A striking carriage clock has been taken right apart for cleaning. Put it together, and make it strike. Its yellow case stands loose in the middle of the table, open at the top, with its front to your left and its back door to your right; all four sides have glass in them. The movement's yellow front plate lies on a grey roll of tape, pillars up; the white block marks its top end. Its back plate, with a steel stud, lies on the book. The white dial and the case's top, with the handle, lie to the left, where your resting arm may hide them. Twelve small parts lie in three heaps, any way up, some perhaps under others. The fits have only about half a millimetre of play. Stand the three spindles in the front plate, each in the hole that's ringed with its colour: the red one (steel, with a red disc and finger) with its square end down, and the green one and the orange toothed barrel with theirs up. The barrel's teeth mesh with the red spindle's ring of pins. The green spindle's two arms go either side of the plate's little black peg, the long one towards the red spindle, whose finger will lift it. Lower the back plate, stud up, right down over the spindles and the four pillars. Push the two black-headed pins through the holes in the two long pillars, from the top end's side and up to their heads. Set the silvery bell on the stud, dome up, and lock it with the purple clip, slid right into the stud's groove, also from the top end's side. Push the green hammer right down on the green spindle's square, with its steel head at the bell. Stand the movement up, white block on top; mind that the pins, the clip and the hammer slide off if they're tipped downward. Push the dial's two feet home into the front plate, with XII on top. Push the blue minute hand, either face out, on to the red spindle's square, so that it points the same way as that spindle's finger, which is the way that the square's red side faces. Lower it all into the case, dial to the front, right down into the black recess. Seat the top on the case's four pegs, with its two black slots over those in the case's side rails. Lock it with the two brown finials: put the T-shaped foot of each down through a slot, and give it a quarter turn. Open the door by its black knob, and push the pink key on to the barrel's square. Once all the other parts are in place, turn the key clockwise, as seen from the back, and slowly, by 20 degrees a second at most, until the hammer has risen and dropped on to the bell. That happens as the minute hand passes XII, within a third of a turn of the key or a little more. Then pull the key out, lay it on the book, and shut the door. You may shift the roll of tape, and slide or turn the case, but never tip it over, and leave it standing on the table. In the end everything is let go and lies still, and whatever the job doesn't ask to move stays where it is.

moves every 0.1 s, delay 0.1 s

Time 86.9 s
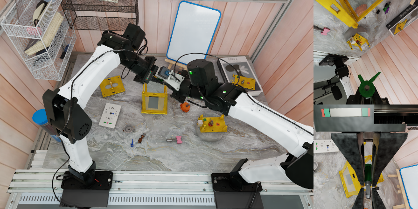C557 R513638364438551560543458580007 L511640366574568496544456578011

hold
hold
hold
R502501500
hold
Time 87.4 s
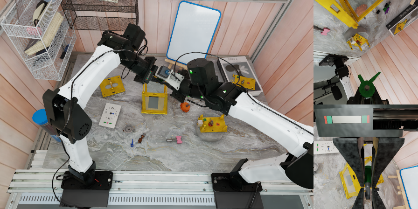C557 R513638364438551560543458580007 L511640366574568496544456578011

R501501500500501500493
R501500500500501500493
R501500500500501500495
R501500501500501500495
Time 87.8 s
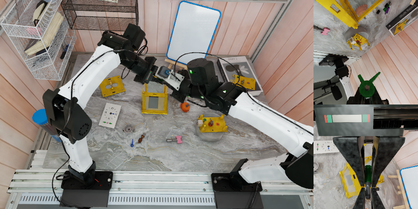C557 R513638364438551560543458580006 L511640366574568496544457579011

R501500501500501500495
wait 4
L500500501500500500514
L500500500500500500514
L500500500501500500512
hold
hold
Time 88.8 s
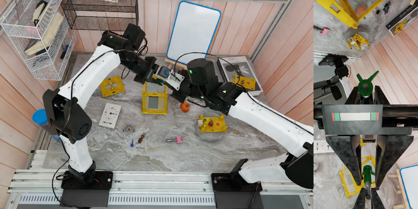C557 R513638364438551560543458580006 L511640366574568496544457579022

hold
L494495501
L489492502
L482484501
L476476500
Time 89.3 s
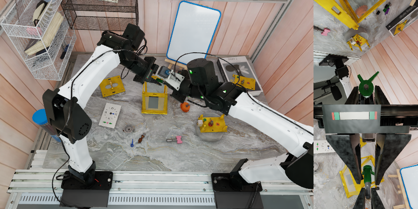C557 R513638364438551560543458580006 L509639367573568497543456579022

L479478497
L483485495497502500500
L491495493496503500500
L496499495495502500500
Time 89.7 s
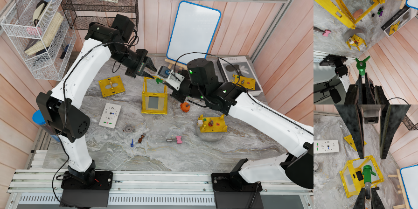C557 R513638364438551560543458580006 L503632367573568501542453578022

L500504497495502500500
L501504499496502500500
L501504500497501499500
L501503501497501499500
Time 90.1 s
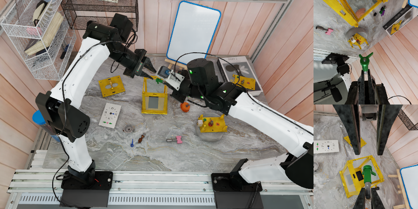C557 R513638364438551560543458580006 L502631366573568499544455578022

L501503501
L501503501
hold
hold
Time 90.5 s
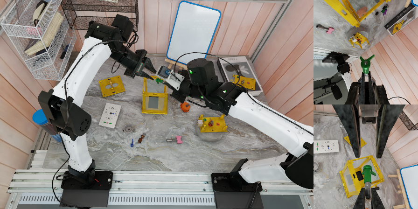C557 R513638364438551560543458580006 L503633367573568496544457579022

L499498500
L499498500
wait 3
R505504499496503500496
R510507498491506499496
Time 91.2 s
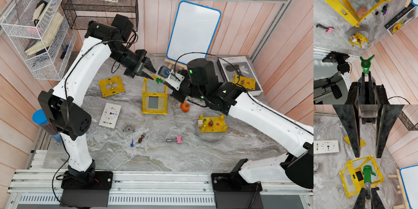C557 R513638364438551560543458580006 L502633367573568496544457579022

R526518496476516499496
R539528494463525499496
R554539493451537499496 L504499499506504499500
R562552487442545498496 L509499497512508499500
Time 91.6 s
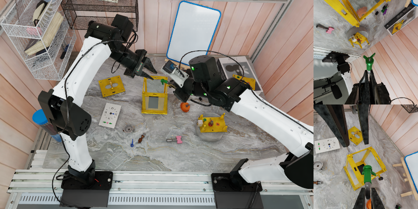C557 R519639364446560558557475579006 L502633367573568496544457579022

R566560481437551497496 L521506495528518497500
R567561476436555497496 L531513491542526495500
R566557471437558497496 L542523489558534493500
R564552468439560496496 L547526496570537491500
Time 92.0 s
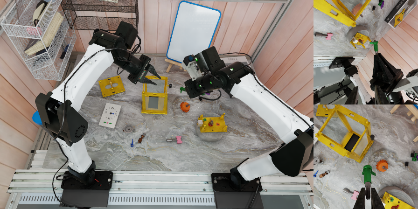C557 R541656365473590535593514534006 L509639361576565496557437554022

R561547466442560495496 L551532504578538488500
R558542465444560493496 L553534509583537486500
R544535465453549493496 L554537511584535485500
R531529466461539493496 L555535510585532483500
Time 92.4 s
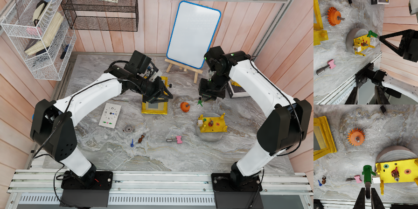C557 R560670363486599499593513467006 L522659354582557501557419483022

R514518469473523495496 L551527512580527482500
R504511473482512498496 L547526512573522482500
R501506476487506499496 L540525511564517483500
R502505477489503499496 L536521508558514483500
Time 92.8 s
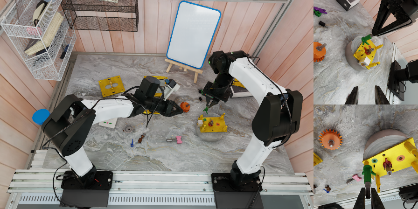C557 R563674360487598488585505448006 L535676353590543506532442425022

R503504478489501499496 L532517506553511483500
R503503479490500499496 L530516503550510484500
R503503480490500499496 L525515501544508485500
R503503480490500499496 L521514499539506486500
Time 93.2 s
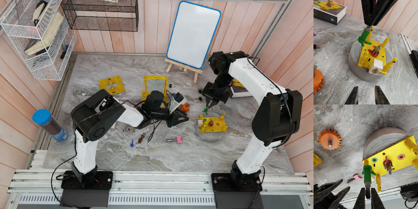C557 R563675360487598487585505447006 L542688353595531507517470406022

R503503481491500499496 L515506499531503488500
R502502485493500499496 L511500500525502489500
R502501490495500499496 L507491501518500491500
R501500495 L505489502513499493500
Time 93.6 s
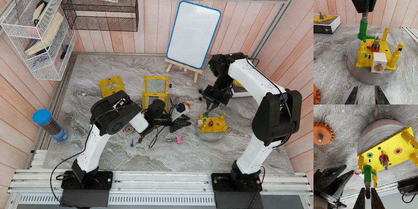C557 R563675356487597481585501447006 L546695352597522507509492401022

R500500498 L504489501509499495500
L503492500506498496500
L503494500505498496500
L503494500504498497500
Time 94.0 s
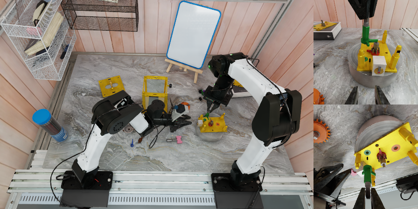C557 R563675355487597479585500447006 L547693352598519508509497400022

L502497499503499498500
hold
hold
L499503500
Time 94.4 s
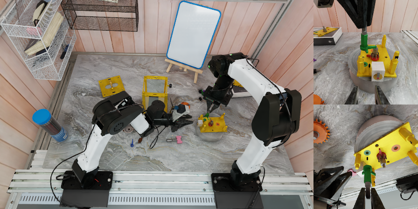C557 R563675355487597479584499446006 L548691352598516509509501400022

L499503499
L499503499
L499503499
L499502499
L499502499
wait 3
R501500502
R502501502
R503503502499501501496
R503505502
R503507502498501503496
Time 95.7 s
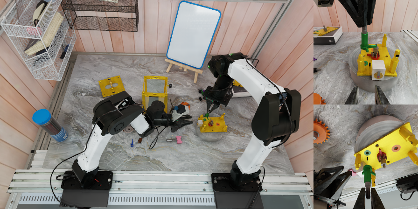C557 R563676355487597478585499447006 L547692352598516509509501400023

R503509502498500503496
R504511501498500503496
R503513499
R502513497
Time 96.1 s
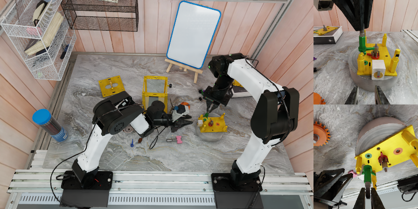C557 R564678356486596478584500446006 L547692352598516509509500400023

R502513497
R502512498
R502511498
R502509498
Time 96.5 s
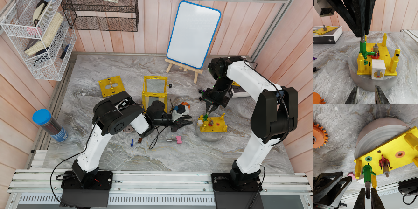C557 R563680356485596477584500446006 L547692352598516509509500400023

R503508498
R503506497
R503506497
R503505496
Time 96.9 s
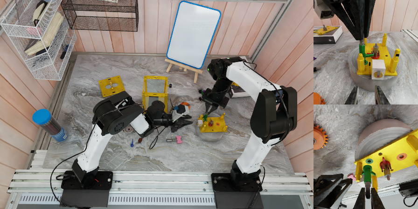C557 R563681356485596478584501446006 L547692352598516509509500400023

R503505496
R503503497
R501501499
hold
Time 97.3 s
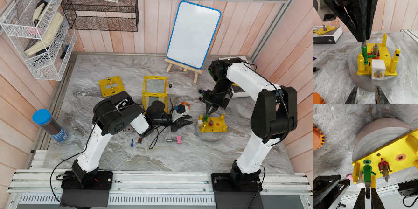C557 R564683355485596477584500446006 L547692352598516509509500400023

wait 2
R499501499
R498502499
R498503499
R498504499
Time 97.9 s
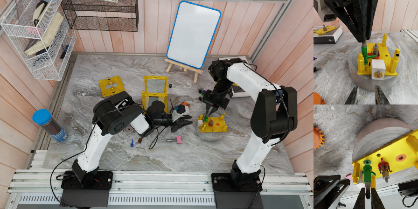C557 R564683355484596476584501446006 L547692352598516509509500400023

R499505500
R499506500
R499505501
R499504501
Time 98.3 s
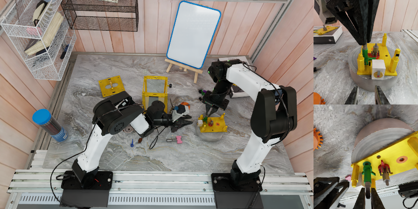C557 R564685355484596476584500446006 L547692352598516509509500400023

R499502501
hold
hold
hold
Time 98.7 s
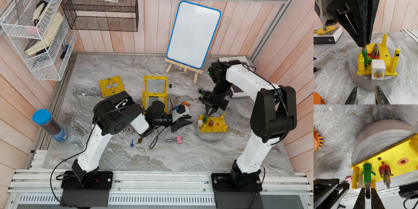C557 R564685355484596476584501446005 L547692352598516509509500400023

R500501500
R500503500
R500504500
R499505500
R500503500
R500503500
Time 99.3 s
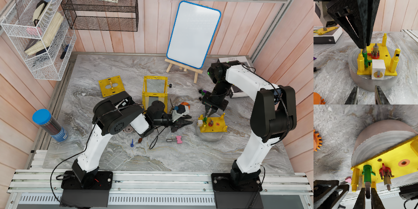C557 R564686355484596476584501446005 L547692352598516509509500400023

R500503500
R500503500
R500503500
R500503500
R500503500
R500502500
R500502500
R500502500
R500502500
R500502500
R500502500
hold
R500501500
R500500500500499500514
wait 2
R500498501500500500491
R500497501500500500490
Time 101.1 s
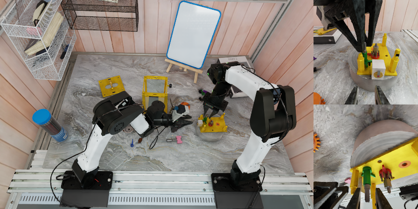C557 R564687355484596476584500446016 L547692352598516509509500400023

R500497501500500500495
R500497501
R500496501
R500497501
R500497501500500500510
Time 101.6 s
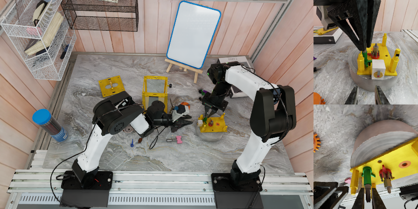C557 R564687355484596476584500446008 L547692352598516509509500400023

R500498500500500500511
R500498500500500500506
hold
hold
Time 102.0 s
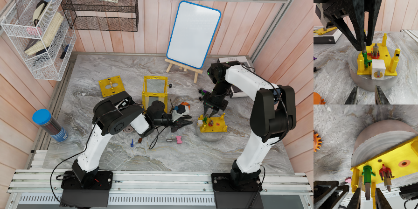C557 R564686355484596476584500446018 L547692352598516509509500400023

hold
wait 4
R501497501 L491496502
R503493502 L481493505500499500500
R504483505 L462484502
